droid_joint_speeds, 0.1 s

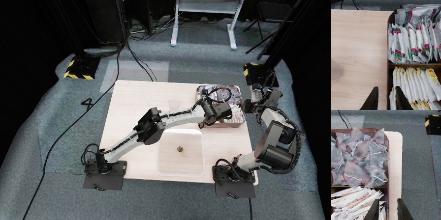R joints -23 82 44 -12 -20 -20, 356 -400 99, 69 8 -72, 8 -100 -3, 24. L joints -67 145 132 -61 -43 -65, 316 -149 91, 71 7 -70, 8 -100 -2, 23. Camera -186 20 909, 51 2 -86, 5 -100 1

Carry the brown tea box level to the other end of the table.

[0.00, 0.00, 0.00, 0.00, 0.00, 0.00, 0.74, 0.03, 0.10, 0.09, 0.04, 0.01, 0.04, 0.77]
